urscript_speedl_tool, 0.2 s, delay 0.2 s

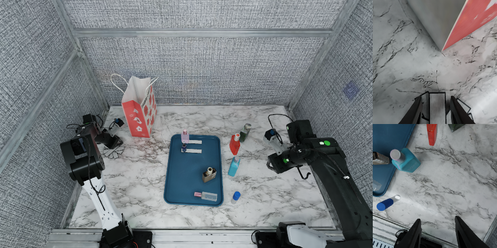R 330 682 355, -13 94 31, 91 -1 41, 43. L -371 866 585, 33 85 41, 79 -1 -62, 37. Camera 896, -1 78 63, 100 1 0

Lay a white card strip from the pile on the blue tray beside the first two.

speedl(in_tool([0.000, 0.000, 0.000, 0.00, 0.00, 0.00]), a=5) # right
rq_move(138) # right
speedl(in_tool([0.002, 0.002, -0.001, 0.00, 0.00, 0.00]), a=5) # left
rq_move(157) # left
